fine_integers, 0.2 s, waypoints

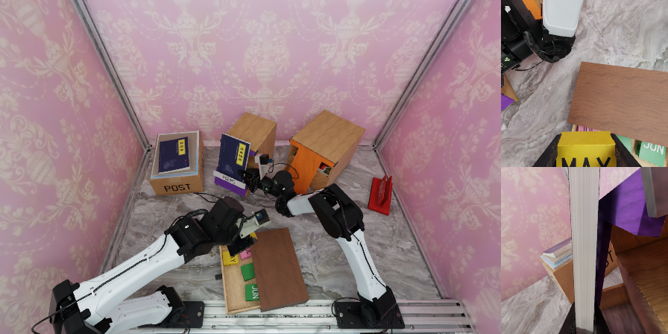R 474 98 131, 50 86 7, 82 -44 -36, 11. L 186 61 193, 35 -56 -75, -91 -38 -14, 46. Camera -122 61 885, 63 0 -77, 0 -100 0
47382,9819,13129,-15739,-5491,-13546,1059,18561,6059,19329,22199,-15553,9331,4583

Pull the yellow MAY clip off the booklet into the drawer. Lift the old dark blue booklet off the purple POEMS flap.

47881,9523,15426,-15529,-5806,-14049,0,14515,7161,16255,22840,-16517,7233,0
